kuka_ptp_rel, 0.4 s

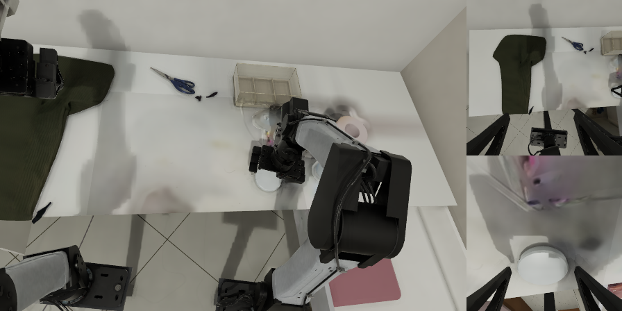R joints 0 106 63 -49 0 5, 311 -201 22, -1 0 -100, -9 -100 0, 93. L joints 19 75 97 -85 7 10, 261 272 319, 47 4 -88, 13 -99 2, 94. Camera -5 -5 699, 46 -12 -88, 10 -98 18

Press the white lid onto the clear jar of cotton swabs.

R: PTP_REL {A1 0.04, A2 -0.03, A3 -0.18, A4 0.16, A5 -0.01, A6 0.03}
R: GRIP(94.4)
L: GRIP(94.6)
